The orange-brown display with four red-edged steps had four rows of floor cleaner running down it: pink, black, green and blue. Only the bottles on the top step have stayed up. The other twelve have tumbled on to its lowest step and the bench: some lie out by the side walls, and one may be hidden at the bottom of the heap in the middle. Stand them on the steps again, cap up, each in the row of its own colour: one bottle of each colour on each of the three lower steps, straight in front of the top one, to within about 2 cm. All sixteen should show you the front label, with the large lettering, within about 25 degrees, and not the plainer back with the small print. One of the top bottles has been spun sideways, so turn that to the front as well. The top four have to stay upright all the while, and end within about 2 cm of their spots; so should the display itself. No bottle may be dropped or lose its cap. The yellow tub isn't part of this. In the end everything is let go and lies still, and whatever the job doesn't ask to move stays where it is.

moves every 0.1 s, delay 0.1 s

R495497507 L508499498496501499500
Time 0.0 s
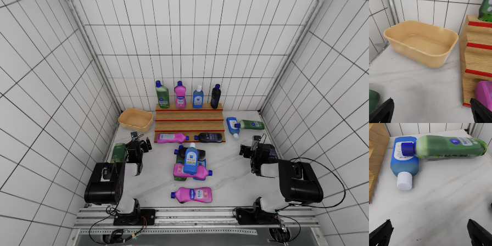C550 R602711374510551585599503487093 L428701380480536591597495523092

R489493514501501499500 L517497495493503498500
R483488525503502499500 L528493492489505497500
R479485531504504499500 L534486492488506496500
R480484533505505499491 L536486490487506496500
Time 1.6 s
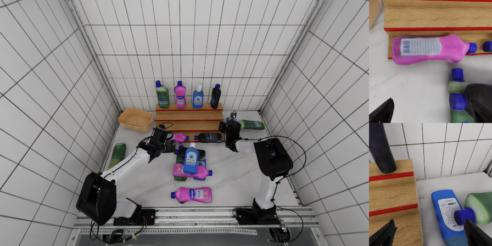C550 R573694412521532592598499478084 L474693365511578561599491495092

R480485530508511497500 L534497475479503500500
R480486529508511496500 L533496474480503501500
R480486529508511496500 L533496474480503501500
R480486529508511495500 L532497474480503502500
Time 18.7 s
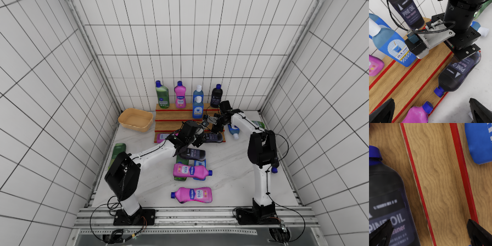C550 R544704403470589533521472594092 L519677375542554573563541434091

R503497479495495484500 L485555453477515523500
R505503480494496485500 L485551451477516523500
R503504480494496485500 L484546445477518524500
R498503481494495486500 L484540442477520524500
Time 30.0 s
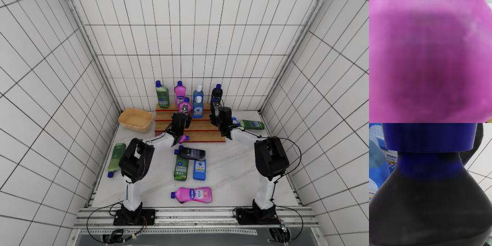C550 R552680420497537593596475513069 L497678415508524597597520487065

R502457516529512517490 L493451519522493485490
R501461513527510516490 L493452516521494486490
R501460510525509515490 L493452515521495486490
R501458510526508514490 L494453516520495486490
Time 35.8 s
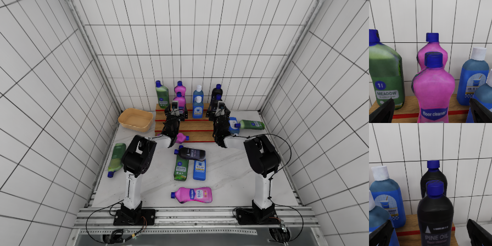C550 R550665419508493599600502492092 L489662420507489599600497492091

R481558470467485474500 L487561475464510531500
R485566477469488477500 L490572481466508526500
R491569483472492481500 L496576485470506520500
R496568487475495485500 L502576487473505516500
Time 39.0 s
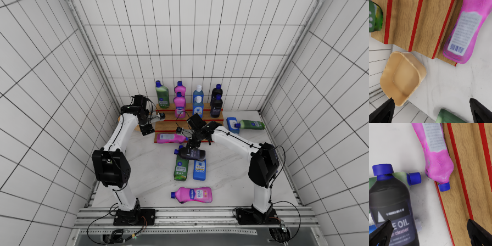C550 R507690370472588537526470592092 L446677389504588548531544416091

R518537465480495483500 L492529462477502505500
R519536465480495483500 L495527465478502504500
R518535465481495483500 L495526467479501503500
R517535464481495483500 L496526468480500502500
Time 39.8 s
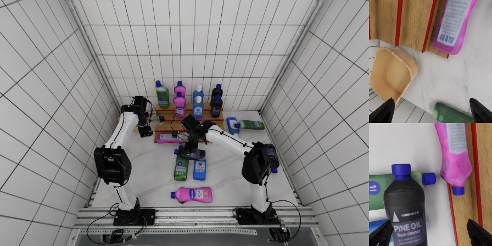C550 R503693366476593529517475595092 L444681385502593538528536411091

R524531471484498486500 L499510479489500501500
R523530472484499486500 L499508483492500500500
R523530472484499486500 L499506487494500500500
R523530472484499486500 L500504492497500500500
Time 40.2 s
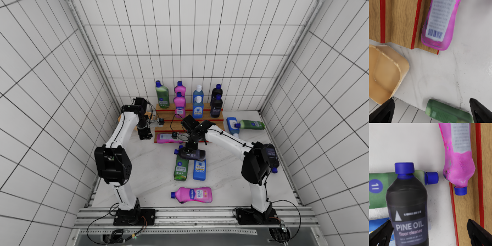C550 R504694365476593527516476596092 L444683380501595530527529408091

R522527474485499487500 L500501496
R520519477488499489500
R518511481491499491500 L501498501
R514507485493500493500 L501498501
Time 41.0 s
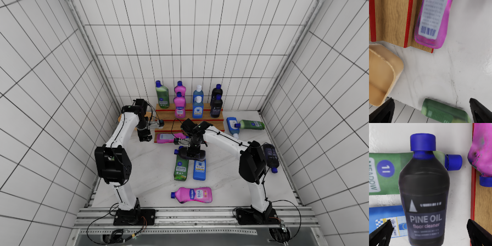C550 R509700358487598514513487598092 L443685379501596528527527408091

L501497502
L501497501
R499498501 L501497501
R499498502 L501497500
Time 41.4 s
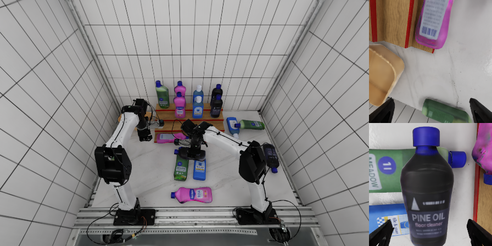C550 R510701358488598514513488598092 L443684379501596529527527408091

R499498502 L500498500
R499498501 L500497500
R499498501 L500498500
R499498502 L500498500
R498497502
R499497502
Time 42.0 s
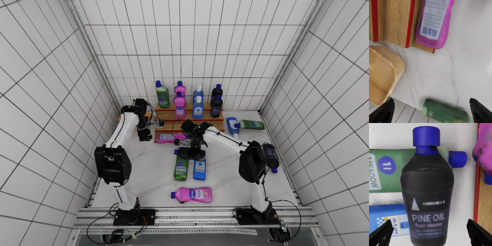C550 R510701358487598514513488598092 L443684379501596529527528408091

R499497501
R499497501
R499505501499500499500
R500513501498499497500
R499523501496499496500
R499534501494499494500
R498538502494499493500
R498536502494499494500
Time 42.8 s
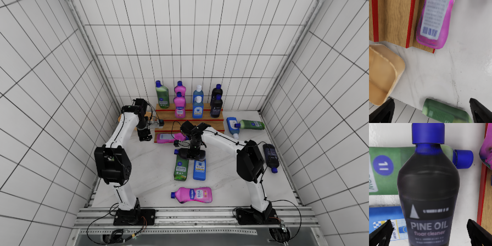C550 R509706358490599511511490599092 L443684379501596529527528408091

R497526503496500496500
R497519503497500497500
R498512502
R499509501
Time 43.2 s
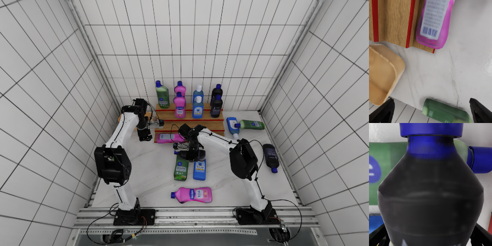C550 R509713358494600507511494599092 L443684379501596529527528408091

R500507500499500498464
R500507500499500499464
R500507500499500499480
R500507500499500499486
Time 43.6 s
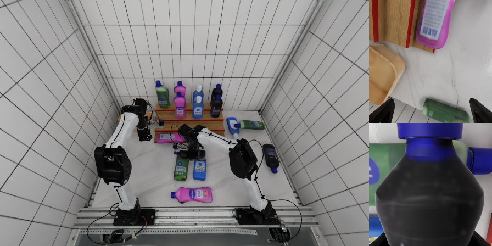C550 R509713358494600507511494599070 L443684379501596529527528408091

R500507500499500499486
R500507500499500499486
R499503501
R499498502500500500490
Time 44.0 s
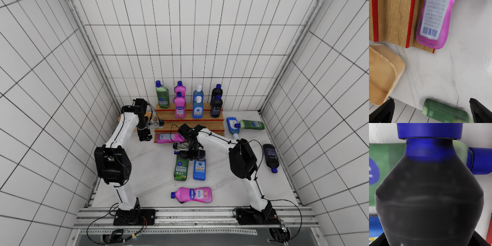C550 R509713358495600506510494599070 L443684379501596529527528408091

R498491502501500501490
R497483503502500503490
R496473504503500504490
R496462505504500506490
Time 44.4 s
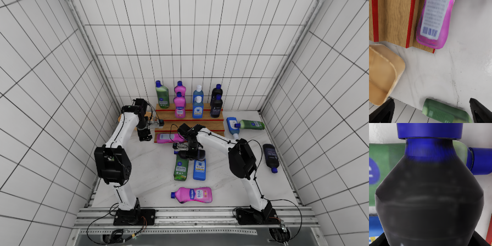C550 R509713359495600506510495599070 L443684379501596529527528408091

R495452505505500507490
R496444505506500508490
R499438508509503511490
R503433511512506513490
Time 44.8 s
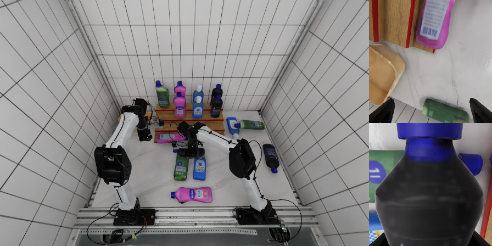C550 R507709360493600506510494599070 L443684379501596529527528408091

R508431517516511516490
R511429523520516519490
R514434530522520521490
R513439535524522522490
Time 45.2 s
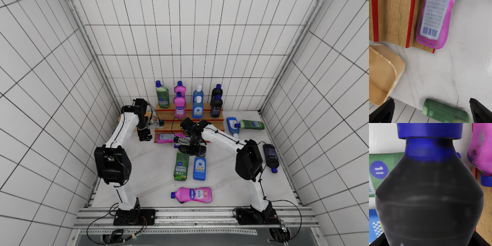C550 R510699362486598515521488597070 L443684379501596529527528408091

R512443539525522523490 L508504503498502499500
R511443541527521523490 L515508506497503499500
R511440544529521525490 L525514510496506499500
R511437546531521525490 L532523512494508499500
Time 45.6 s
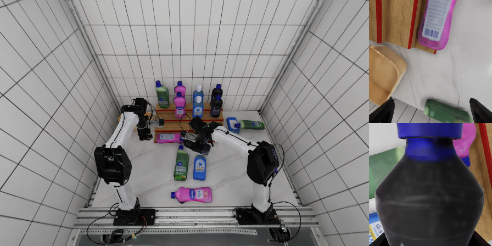C550 R517698368480593530539480590070 L446683381502595531526529408091

R504437540528516522490 L525524508493506499500
R505435542529516522490 L525525508493506499500
R506433544531517524490 L527524510494506498500
R505436537528514521490 L521520509495505499500
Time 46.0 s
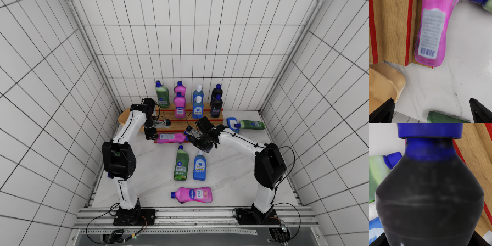C550 R521697374476587544553474581070 L454688384505596527520525405091

R510433541530516522490 L526524508494506499500
R504431536528512519490 L518519505495504499500
R500432530526509518490 L512515504496503499500
R497432526523507515490 L506512500496501500500
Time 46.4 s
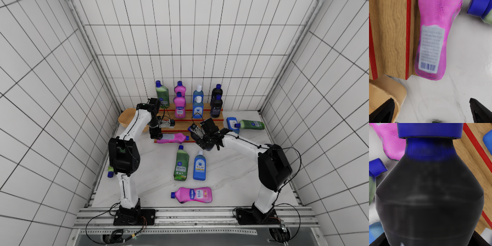C550 R525697378476582553562471573070 L460691386508597524516523404091

R502430532527510519490 L514517504496503500500
R504432529525510517490 L514517505496503500500
R504432527524509516490 L512517503496503500500
R501431525523507514490 L507515500496502500500
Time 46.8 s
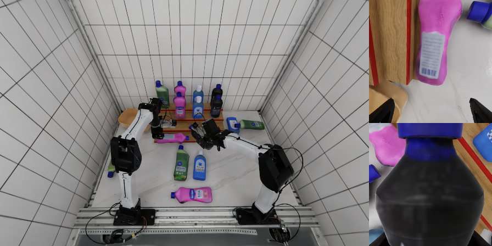C550 R526697381475578557566470569070 L463692387509597523514522403091

R497431522522505514490 L503512500496501500500
R505430529526510518490 L513518504496503500500
R505431528526510517490 L513518504496503500500
R512431534529514520490 L522523506495505500500
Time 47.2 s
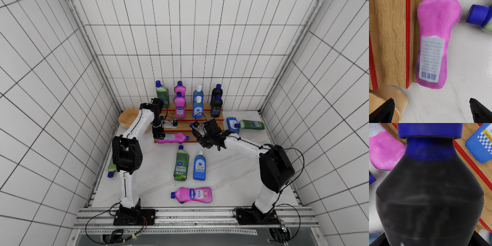C550 R527694383475574562569469565070 L465694388510597522513521403091

R515434538531516522490 L524521507496506499500
R519436541533518524490 L526520509497506499500
R514435535530514521490 L518517504497505499500
R506431529527510518490 L510513501497503500500
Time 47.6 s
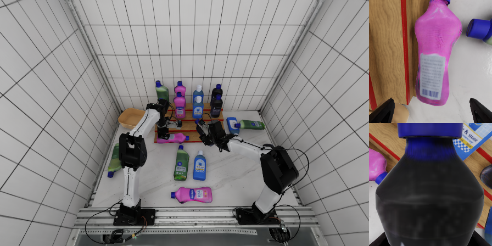C550 R534695388478565573580469552070 L472699390512597520507519402091

R498429524525506515490 L504509500
R504431527528509518490 L506509502498502500500
R513433531531513521490 L510513503498502500500
R521435534534517524490 L513516503497503499500
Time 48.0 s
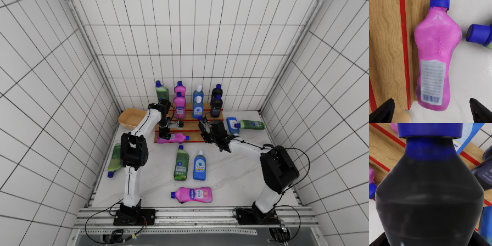C550 R534693392478558578583470547070 L472699391512597520506519402091

R519435531531515521490 L511515501497503500500
R520434533533516521490 L511514502497503500500
R520437533534515522490 L511513502498503500500
R523444532534516523490 L513514503498503499500
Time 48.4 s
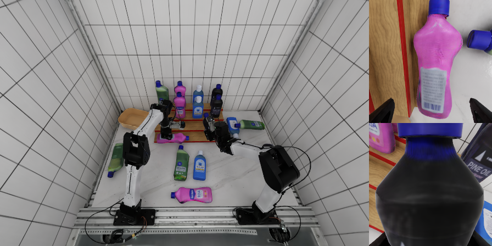C550 R541690398483543589592474530070 L475701392513597519504519402091

R519447525530513520490 L510514500497502500500
R518444522529512519490 L511514502497502500500
R515439519529511519490 L511514503498502500500
R515438519530510519490 L509513502498502500500
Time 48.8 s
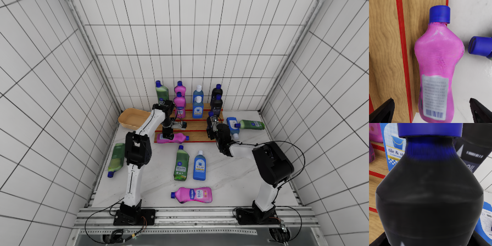C550 R546692402489534594596479518070 L478702393514597519503519402091

R516442517529510519490 L507513499497502500500
R515445513526509516490 L504511499
R514447511525508515490 L503510499
R512446509525507515490 L503510499
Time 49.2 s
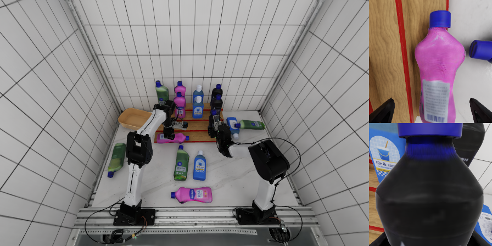C550 R549692405493526596598484511070 L479703393515597518502518402091

R512446509525507515490 L503510499
R514448509524507515490 L502509499
R515449508524507515490 L502506498
R514449507524507515490 L501501499
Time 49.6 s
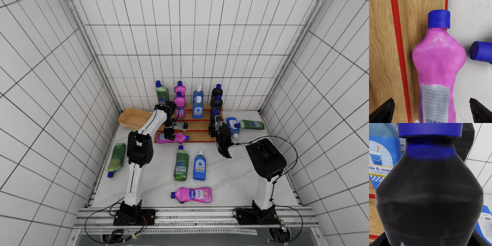C550 R551693407496521598599489507070 L480705393515598516501516401091

R512448505522506513490
R509446504521504512490
R507445503521503510490
R507445503520503510490
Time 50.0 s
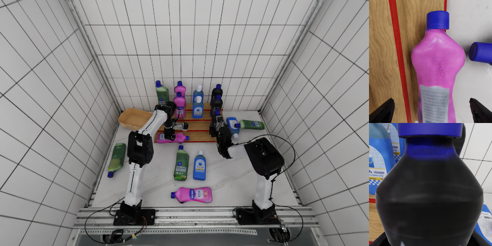C550 R552693408497518598600491504070 L480705393515598516501516401091

R506447503520503509490
R506448503519503509490
R505450502518503509490
R504454502517502508490
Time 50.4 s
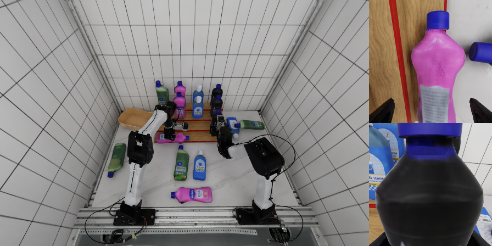C550 R553691408498515599600493503070 L480705393515598516501516401091

R503458501515501507490
R501462500513501506490
R500468500511500504490
R499475499508500503490
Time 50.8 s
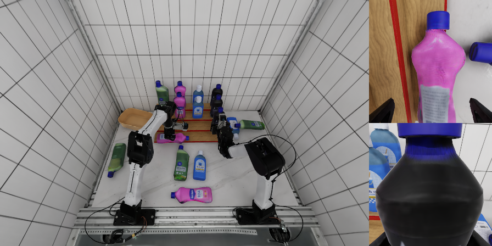C550 R554685409500507600600497500070 L480705393515598516501516401091

R498484500505499502490
R498494500
R498501501
R498504501
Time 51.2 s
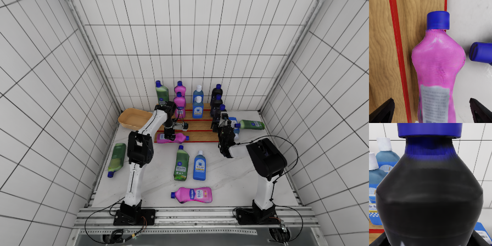C550 R554679408500500600600500500070 L480705393515598516501516401091

R497504501
R498504504 L501508500499500501500
R498504508499500499490 L503517499497500501500
R499508516499501500490 L504528499494501502500
R500513523498502500490 L505538498492501503500
R501529528496503499490 L505541498492501503500
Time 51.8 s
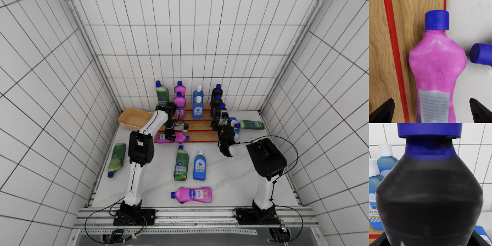C550 R554675411501496600600501499070 L481711393514598513500513401091

R502545528493503498490 L504537498493501502500
R502554523493502498490 L503526500495501502500
R502552518494502498490 L502518501497500501500
R501541511496501499490 L502512500
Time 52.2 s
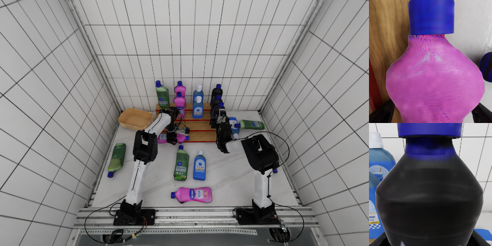C550 R554686418503501600600500497070 L482720393512599507499507400091

R501528507 L501511498
R501523504498501500490 L501510498
R501524502496501499490 L501510497
R502532501493501498490 L501509496
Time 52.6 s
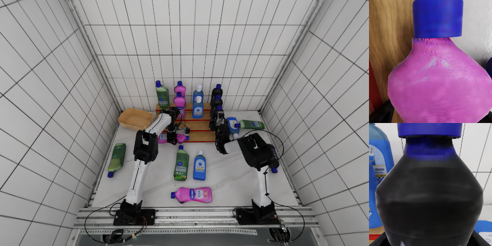C550 R554691419503502600600499497070 L482720394512599508499508400091

R502539501491501497490 L500509496497500501500
R502543500489501496523 L500509496497500501461
R502545499488501496523 L500509496497500501461
R503544499488501496517 L500506497498500501478
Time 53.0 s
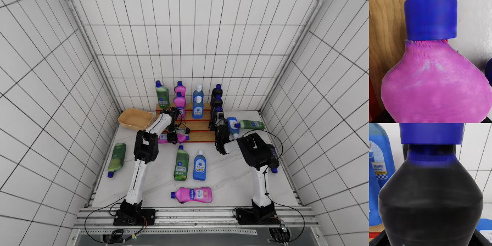C550 R554689420503499600600500497091 L482721393512599506499507400072

R503559496483501494500 L500506498499500501481
R503562492481501493500 L500501499499500501481
R503560488481501493500 L500496500500500500481
R503554480483501493500 L501487501
